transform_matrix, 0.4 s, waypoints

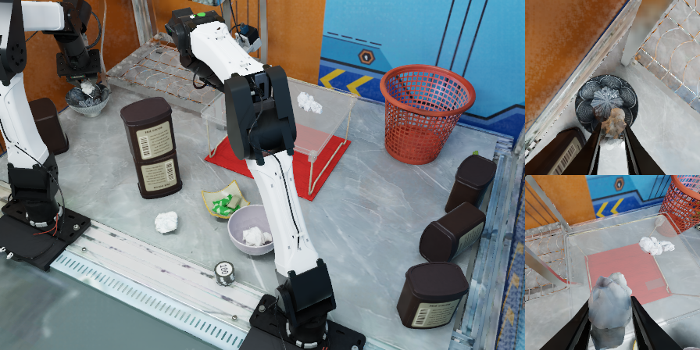R 378 18 203, 66 -21 -72, -30 -95 1, 48. L 345 461 109, 31 25 -92, 62 -79 0, 28. Camera -437 -434 807, 66 32 -68, 44 -90 0
right matrix: 0.688 -0.297 0.662 0.378 -0.209 -0.955 -0.211 0.018 0.695 0.007 -0.719 0.203; gripper: 0.048
left matrix: 0.723 0.617 0.311 0.345 0.566 -0.787 0.247 0.461 0.397 -0.003 -0.918 0.109; gripper: 0.028

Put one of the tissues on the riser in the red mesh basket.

right matrix: 0.744 -0.249 0.620 0.454 -0.217 -0.968 -0.129 -0.111 0.632 -0.039 -0.774 0.250; gripper: 0.004
left matrix: 0.891 0.174 0.419 0.345 0.150 -0.984 0.092 0.311 0.429 -0.019 -0.903 0.177; gripper: 0.000
